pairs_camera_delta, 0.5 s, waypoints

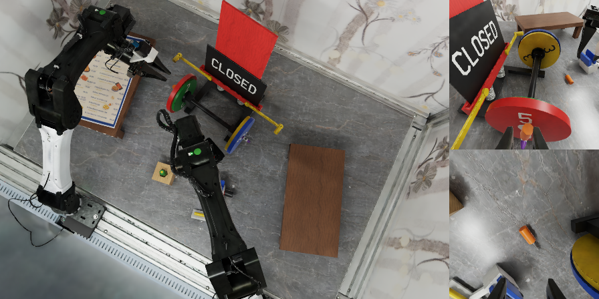R -55 29 922, 4 4 100, 75 -66 0, 37. L -170 -211 920, 84 48 26, -44 88 -18, 20. Camera 1022, -1 -18 -98

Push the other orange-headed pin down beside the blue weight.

R: position x=+15 y=+7 z=+12 rotation rx=-13.6 ry=+9.7 rz=-21.5 grip=+1 | L: position x=+0 y=+0 z=+0 rotation rx=+0.1 ry=-0.4 rz=+0.2 grip=+1
